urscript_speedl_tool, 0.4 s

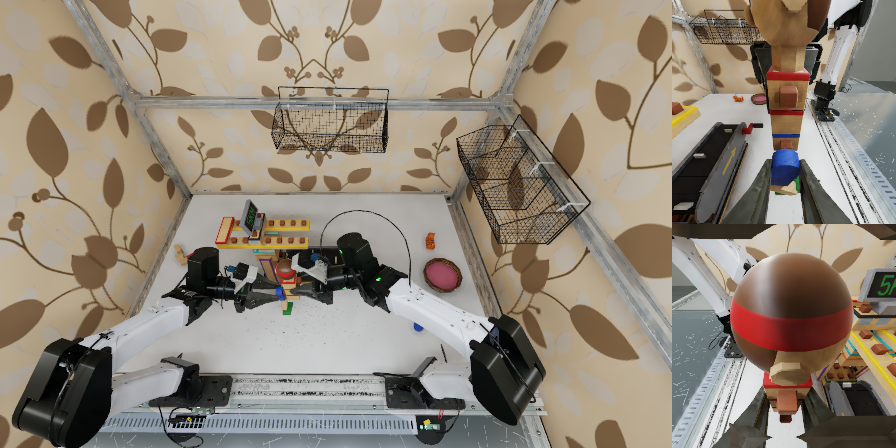R -101 626 312, -94 33 1, 1 0 100, 31. L -160 669 313, 99 15 -1, -1 0 -100, 30. Camera 867, 0 78 63, 100 0 0

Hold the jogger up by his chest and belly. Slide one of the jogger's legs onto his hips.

speedl(in_tool([-0.001, 0.000, -0.001, 0.00, 0.00, 0.00]), a=5) # right
rq_move(239) # right
speedl(in_tool([0.005, 0.002, 0.004, 0.00, -0.01, 0.02]), a=5) # left
rq_move(241) # left
